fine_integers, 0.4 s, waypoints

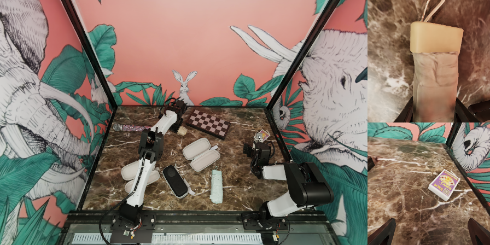R 373 -352 73, 83 -35 -43, -28 -93 22, 93. L 531 128 24, 29 6 -95, 86 -45 24, 47. Camera -129 87 894, 63 -2 -78, 0 -100 2
37336,-35158,7307,23940,-1830,14447,9320,53098,12848,2393,25542,15879,4349,4658

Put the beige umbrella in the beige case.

37345,-35153,7323,23938,-1835,14455,9320,53100,12848,2376,25543,15879,4348,120
